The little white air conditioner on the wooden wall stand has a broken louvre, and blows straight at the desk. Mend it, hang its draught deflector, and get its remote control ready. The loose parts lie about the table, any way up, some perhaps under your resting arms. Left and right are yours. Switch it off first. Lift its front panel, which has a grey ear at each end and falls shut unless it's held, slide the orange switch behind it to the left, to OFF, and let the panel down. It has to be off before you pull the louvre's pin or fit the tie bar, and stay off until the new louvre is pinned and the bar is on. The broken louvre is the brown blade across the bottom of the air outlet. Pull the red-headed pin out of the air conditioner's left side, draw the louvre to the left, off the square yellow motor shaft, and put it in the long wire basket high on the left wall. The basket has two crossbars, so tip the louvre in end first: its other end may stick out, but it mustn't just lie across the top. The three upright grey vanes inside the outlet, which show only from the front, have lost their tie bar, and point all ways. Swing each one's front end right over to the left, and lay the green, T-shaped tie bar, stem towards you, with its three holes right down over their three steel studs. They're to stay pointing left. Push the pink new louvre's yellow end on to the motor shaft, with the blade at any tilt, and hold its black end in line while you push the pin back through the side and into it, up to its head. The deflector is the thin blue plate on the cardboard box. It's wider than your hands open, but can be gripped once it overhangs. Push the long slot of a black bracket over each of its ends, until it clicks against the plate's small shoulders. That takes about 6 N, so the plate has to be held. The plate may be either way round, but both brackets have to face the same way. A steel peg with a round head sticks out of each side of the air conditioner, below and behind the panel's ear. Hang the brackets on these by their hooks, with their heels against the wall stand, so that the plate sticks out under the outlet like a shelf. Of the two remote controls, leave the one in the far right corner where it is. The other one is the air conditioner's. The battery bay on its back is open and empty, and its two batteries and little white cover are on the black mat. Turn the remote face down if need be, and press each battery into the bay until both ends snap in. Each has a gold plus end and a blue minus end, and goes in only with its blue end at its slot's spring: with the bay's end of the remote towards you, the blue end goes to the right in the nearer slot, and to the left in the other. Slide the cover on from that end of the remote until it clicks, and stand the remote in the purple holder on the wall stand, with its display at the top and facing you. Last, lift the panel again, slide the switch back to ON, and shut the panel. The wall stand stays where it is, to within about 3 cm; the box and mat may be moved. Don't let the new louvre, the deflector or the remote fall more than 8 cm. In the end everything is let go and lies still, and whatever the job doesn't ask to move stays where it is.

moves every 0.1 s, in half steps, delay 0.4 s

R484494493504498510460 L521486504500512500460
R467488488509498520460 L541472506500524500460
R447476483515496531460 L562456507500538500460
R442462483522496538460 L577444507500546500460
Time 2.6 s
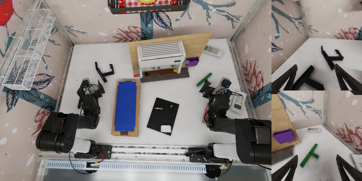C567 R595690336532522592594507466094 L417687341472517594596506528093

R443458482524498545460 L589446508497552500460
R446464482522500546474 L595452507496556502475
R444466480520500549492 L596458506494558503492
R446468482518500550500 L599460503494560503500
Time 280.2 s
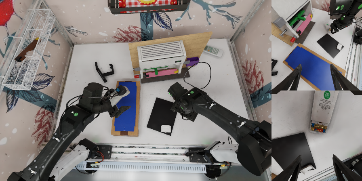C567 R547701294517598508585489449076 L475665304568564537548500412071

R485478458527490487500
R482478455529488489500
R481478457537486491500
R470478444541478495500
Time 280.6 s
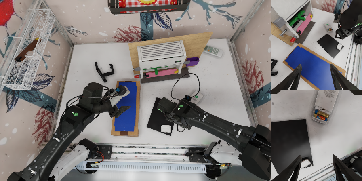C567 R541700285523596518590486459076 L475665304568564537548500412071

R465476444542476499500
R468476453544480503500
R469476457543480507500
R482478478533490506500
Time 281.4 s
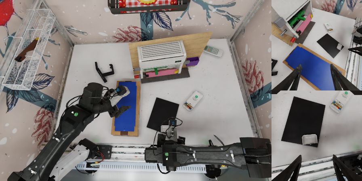C567 R527698264513585552599493488076 L475665304568564537548500412071

R489502517516498510500
R495502520513498507500
R493502521511500505500
R495500523510500504500
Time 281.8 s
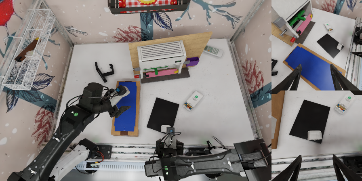C567 R525699261507580559600497493076 L475665304568564537548500412071

R496500524509500503500
R498500523509500503500
R496500521509498503500
R496500521509498503500
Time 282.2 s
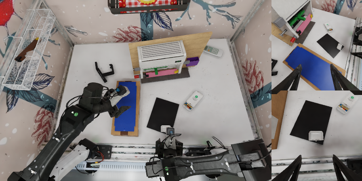C567 R524701263505579561600499493076 L475665304568564537548500412071

R498498520507498501500
R496494516507498501500
R496490513507498501500
R497490511507500501500
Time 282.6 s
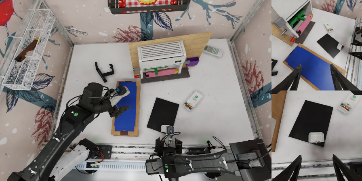C567 R525703265505579562600499494076 L475665304568564537548500412071

R500488511507500501500
R502488513507500501500
R502488513507500501500
R500488511507500501500
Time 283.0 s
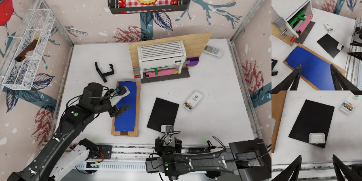C567 R524704265504579562600500494076 L475665304568564537548500412071

R500486511507500501500
R500486511507502501500
R500486511507502501500
R500486511507502501500
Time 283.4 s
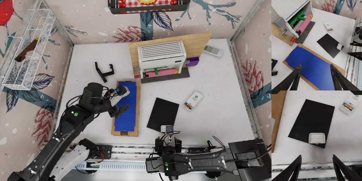C567 R524704265504579562600499494076 L475665304568564537548500412071

R500486511507502501500
R500486511507500501500
R502486510507500501500
R502488507
R500490506
R502490504
R502490504
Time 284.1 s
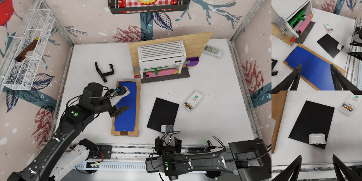C567 R524704266504578563600500494076 L475665304568564537548500412071

R502492504
R502492504
R502492504
R502492504
R502492504
R500492503
R501492501
R501494501
R500494500
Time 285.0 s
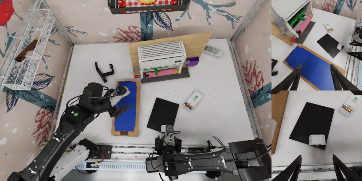C567 R524703266504577564600500494076 L475665304568564537548500412071

R500494500
R500494500
R500494500
R500494500
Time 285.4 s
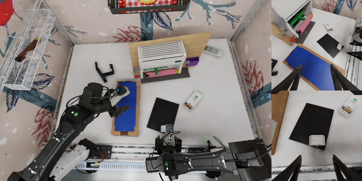C567 R524703266504577564600499495076 L475665304568564537548500412071

R500494500
R499496499
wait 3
R499512513
R498522523
R499524524
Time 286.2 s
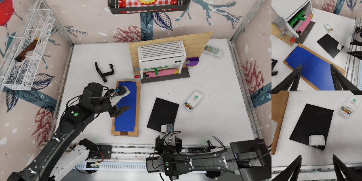C567 R524703267504577564600500495076 L475665304568564537548500412071

R496526521
R492526517499494501500
R492524514499494501500
R493524513500494500500
R492522512501494501500
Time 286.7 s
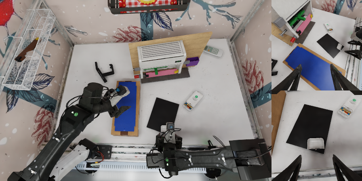C567 R525705270505576564600500493076 L475665304568564537548500412071

R493522510
R495522511
R495524511
R496524510
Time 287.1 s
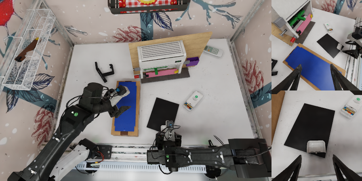C567 R525707272504577564600500494076 L475665304568564537548500412071

R497520506
R497514503
R496512502
R497512503
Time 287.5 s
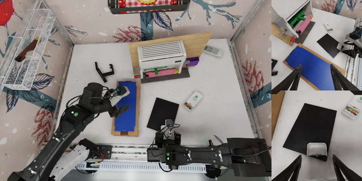C567 R525709274503576564600500494076 L475665304568564537548500412071

R499512501
R499512501
R500512500
R500512500
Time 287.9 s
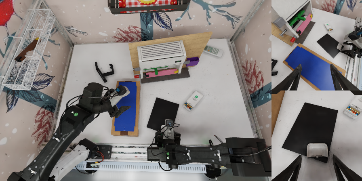C567 R525709274503576564600501495076 L475665304568564537548500412071

R500512500
R500512500
R500512500
R500510500
R499506501
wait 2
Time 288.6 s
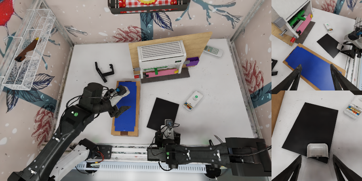C567 R525710274503576565600500495076 L475665304568564537548500412071

hold
hold
hold
hold
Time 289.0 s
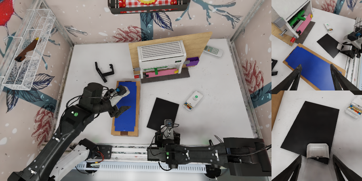C567 R524711274502576565600501496076 L475665304568564537548500412071

hold
R500500500500500500495
R500500500500500500495
R500500500500500500492
R500500500500500500492
R500500500500500500492
R500500500500500500492
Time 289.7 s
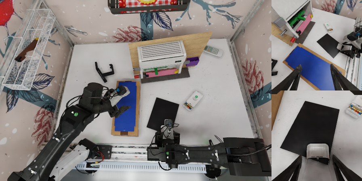C567 R524711274503576565600500496072 L475665304568564537548500412071

R500500500500500500492
R500500500500500500492
R500500500500500500492
R500500500500500500492
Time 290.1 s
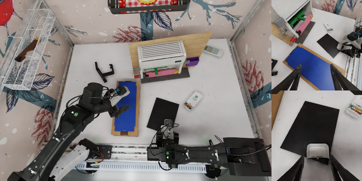C567 R524711274503576565600500496060 L475665304568564537548500412071

R500500500500500500492
R500500500500500500495
R500500500500500500506
hold
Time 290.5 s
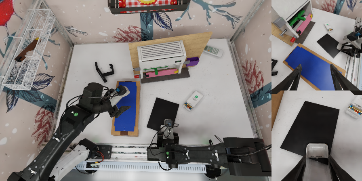C567 R524711274503576565600500496054 L475665304568564537548500412071

hold
hold
hold
R496470499497500503500 L501498496507506496505
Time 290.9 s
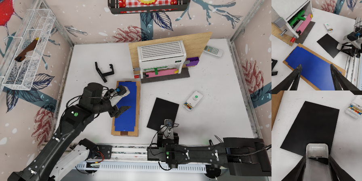C567 R524711274503576565600500496054 L475665304568564537548500412071

R493442499496502504500 L503496491515514490505
R487426502489506512500 L505496489526522484500
R480422503484510520500 L510494487535530481500
R483442503474514528500 L517490491543534478500
R482458502467514532500 L521484492549536478500
R477466498463512536500 L524482495552536477500
R470466497460510542500 L523478497555536477500
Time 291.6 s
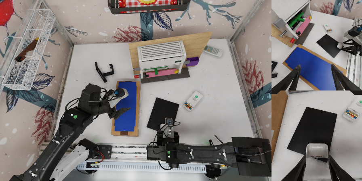C567 R523702276500577564600506492054 L474667302572558537543504410075

R469470492460508545500 L521478498556536479500
R467472491460508545500 L520480497556536479500
R462470488462506549500 L520478494557536480500
R457468490463504553500 L520478491559534482500
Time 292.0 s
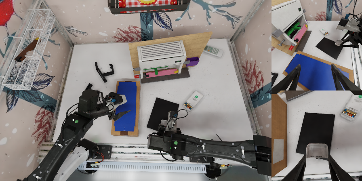C567 R524698279496584554597517480054 L476668302583544536531518407075

R452462490465502557500 L517478488560534483500
R452462490468500560500 L515480487559532484500
R450464489470496560500 L511480486560532486500
R450464489472494562500 L511480483560530486500
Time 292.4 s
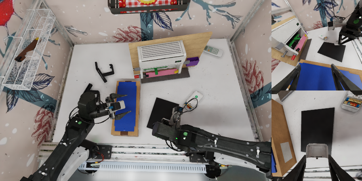C567 R523695281483590539588532466054 L478667301592526531519541411075

R445458492475492564500 L509482481562530487500
R442450494478492567500 L508482477562530487500
R439444497481490570500 L507482479562528490500
R438438499485488571500 L505484477562526490500
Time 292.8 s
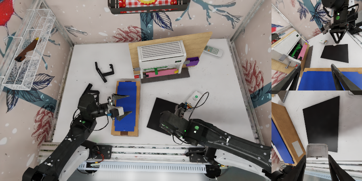C567 R522693282467589530579544456054 L480667300596515524511558419075

R438432502488486574500 L505486477562526490500
R439424503491484574500 L505492480561524491500
R441418504496480576500 L505488486559522493500
R441410507501478578500 L505484489559520493500
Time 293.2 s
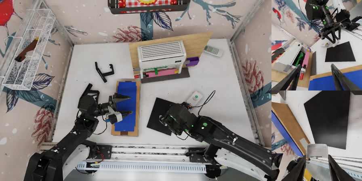C567 R519691284447582523565556448054 L481666298599505514505577436075

R444408507505474576500 L510486490549516494500
R445402508509472575500 L515488493541514495500
R449398507515468575500 L523488497527508495500
R455398507519466573500 L530494501514504497500
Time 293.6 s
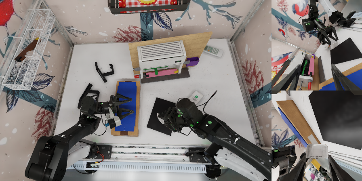C567 R516688286428567518548567443054 L483665297600499503502591458075

R459394505527462570500 L531498502507502498500
R460390504534460568500 L530498509
R463390498538460564500 L520500514500494500500
R467394494541460558500 L512504514496492502500
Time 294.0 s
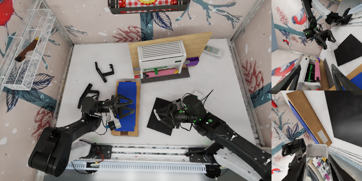C567 R512682290412545514531577444054 L485664295600497496502596473075

R473402488541464550500 L506506514493492502500
R478410485542466543500 L506506511493494502500
R483418483539472534500 L506504508493496502500
R485426483535476530500 L506504508493496502500
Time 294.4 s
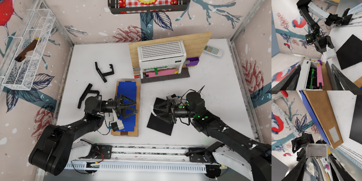C567 R508676294403523508516586452054 L488663294600496494502597477075

R490430485532478525500 L506504508493496502500
R490438482529480522500 L506504508494496500500
R488442480527480521500 L506504508494496500500
R491452483523482516500 L503506506494496500500
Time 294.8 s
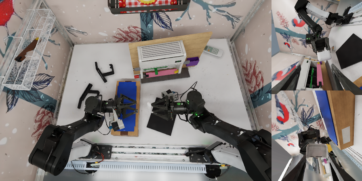C567 R505671295400509502508592462054 L488664295600496495502597476075

R497462483520486514500 L502508504493498502500
R497462483520486511500 L502508504493498502500
R497462480519486509500 L502508504493498502500
R497466480516486510500 L502508504493498502500
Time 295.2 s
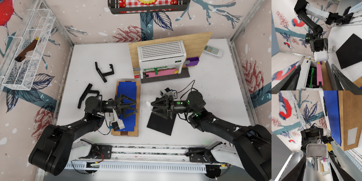C567 R504669295400505500504594466054 L488663295600496495503597476075

R497466480516486510500 L502508504493498502500
R497466480516486510500 L503510503493498502500
R497466480516486510500 L503508503493498502500
R497466480516486510500 L502508504493498502500
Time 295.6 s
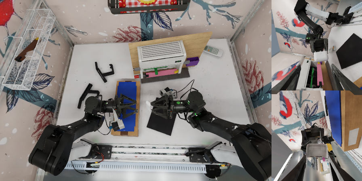C567 R504668296400504500504594467054 L488663295600496495503597477075

R498468484516488510500 L502508504493498502500
R498474490513492507500 L502508504493498502500
R498480496510496504500 L502508504493498502500
R499484499506498503500 L502508504493498502500
R497484500506498503500 L502508504493498502500
R497484500506498503500 L500508503493498502500
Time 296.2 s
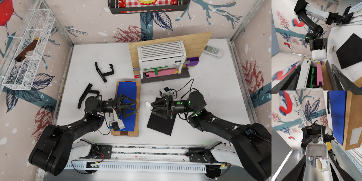C567 R504666294400501496502596471054 L488663295600496495503597477075

R497484500506498503500 L501506501494498500500
R499484501506500503500 L500504500
R497484503506500503500
R499486501506500503500
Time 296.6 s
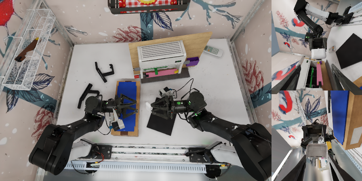C567 R504666293400501495502596471054 L488664295600497496502597475075

R500486503506500503500
R500486503506500503500
R499486501506500503500
R499486501506500503500
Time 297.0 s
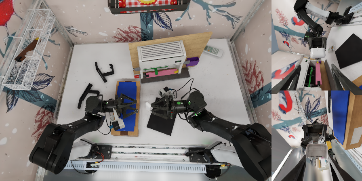C567 R504666293400501495502596472054 L488664296600497497502596474075

R499486501
R499486501
R499486501
R499486501
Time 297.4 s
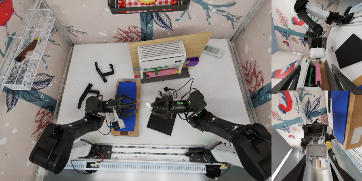C567 R504666293400501495502596472054 L488665296600497497503596473075

R500486503506500503500
R500488503
R499490501
R499490501
R499492501
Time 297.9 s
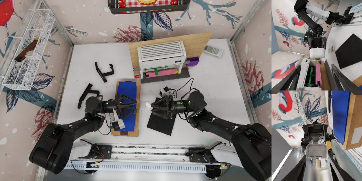C567 R504665293400501495502596472054 L488664295600496497503596474075

R499492501
R499492501
R499492501
R499492501
R499492501
R499492501
R499494501
R500496500
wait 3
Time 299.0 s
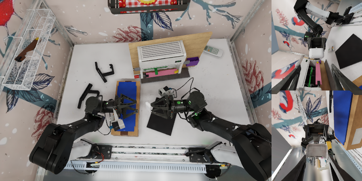C567 R504665293400500495502596473054 L488664295600496497503596474075

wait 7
L521496501499498501500
L535492501499496501500
L538488503500494500500
L534484513503490500500
L530484518504490501500
L525486518506492500500
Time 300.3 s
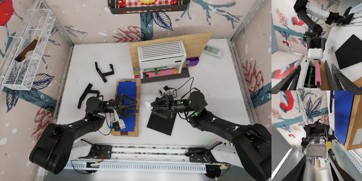C567 R504664293400500495501597474054 L491665294600497496501596471075

L522484515507494498500
L520484514507496498500
L519484512507498498500
L519484512507498498500
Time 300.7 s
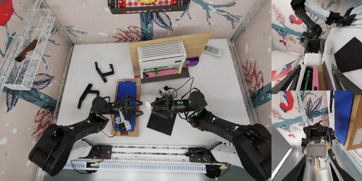C567 R504664293400500495501597474054 L495666294600499498501595469075

L520486511507498498500
L519486509507498498500
L513488510506498497500
L507488510506498497500
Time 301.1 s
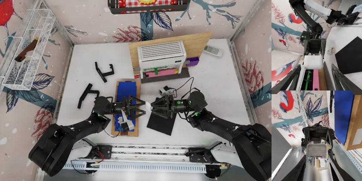C567 R504664293400500495501597474054 L498665294600499499501595469075

L504488510506500497500
L504484507508500497500
L504482507508500497500
L504482507508500497500
